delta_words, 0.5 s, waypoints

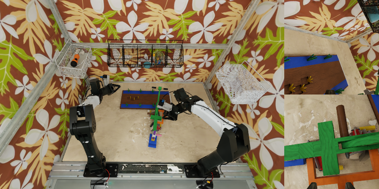R 154 721 404, -57 82 8, 29 11 95, 32. L -171 683 631, 76 23 61, 51 -79 -33, 0. Camera 874, 1 78 63, 100 -1 0

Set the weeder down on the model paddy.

R right 5 up 19 near 4 tipaway 7 ccw 7 tipleft 5 open 1 L left 52 up 17 near 26 tipnear 13 ccw 10 tipright 5
